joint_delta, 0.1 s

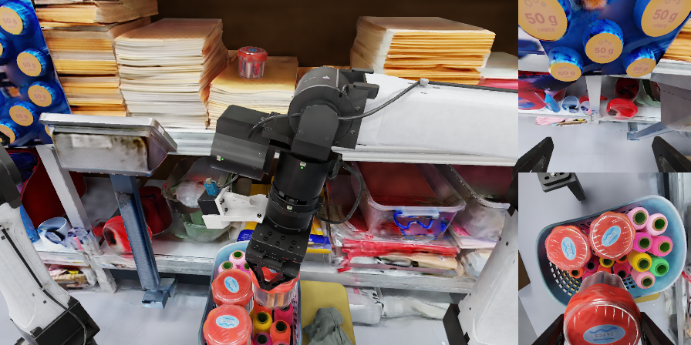R joints 80 90 93 -82 0 4, 55 -5 -38, 4 19 -98, 97 -24 -1, 67. L joints 64 91 94 -61 50 47, 278 577 40, 83 -4 -56, -1 -100 6, 95. Camera -246 -4 305, 84 5 -53, 5 -100 -2

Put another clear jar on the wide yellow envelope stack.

R489588618444497478489
